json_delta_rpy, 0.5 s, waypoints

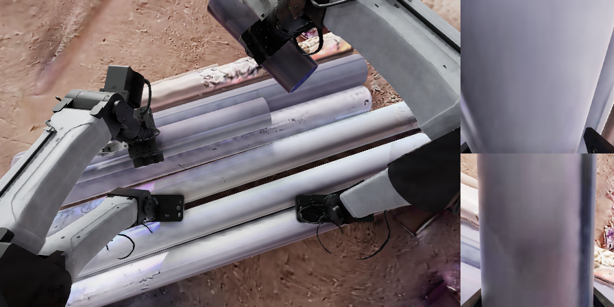R 381 -52 257, 35 21 -91, 66 -74 8, 85. L 173 231 131, 1 -1 -100, 96 29 0, 94. Camera 44 19 707, 17 1 -99, 0 -100 -1

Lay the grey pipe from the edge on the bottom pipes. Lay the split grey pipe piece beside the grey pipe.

{"right": {"position": {"x": -8.9, "y": 55.8, "z": -11.9}, "rotation": {"roll": -2.3, "pitch": 0.8, "yaw": 19.4}, "grip": 0.69}, "left": {"position": {"x": 9.9, "y": 28.1, "z": 69.5}, "rotation": {"roll": 0.4, "pitch": -0.1, "yaw": 0.5}, "grip": 1.00}}
